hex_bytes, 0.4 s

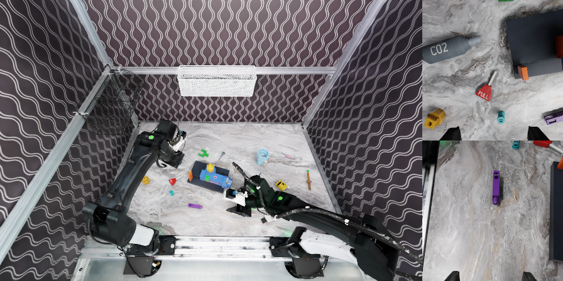R 78 777 253, -76 64 10, 13 0 99, 46. L -165 663 414, 8 94 33, 89 8 -45, 53. Camera 890, 0 79 62, 100 0 0

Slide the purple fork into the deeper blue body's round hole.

8147C6AB384C7C57D794F8008008008008008006BE
